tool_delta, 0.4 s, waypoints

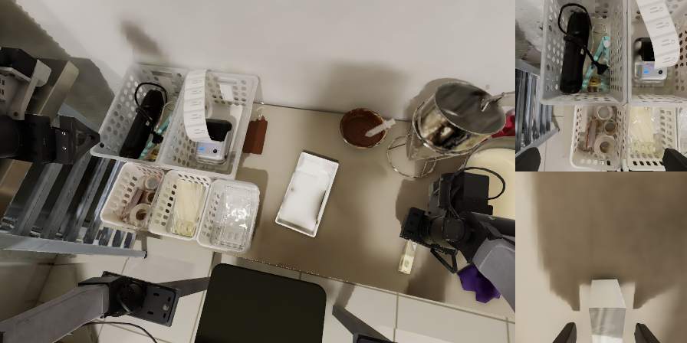R 309 644 84, 10 98 16, 92 -3 -40, 45. L -355 352 212, 10 86 50, 98 0 -19, 92. Camera 671, -9 93 35, 100 10 0

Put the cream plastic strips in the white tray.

R503499500503502499498
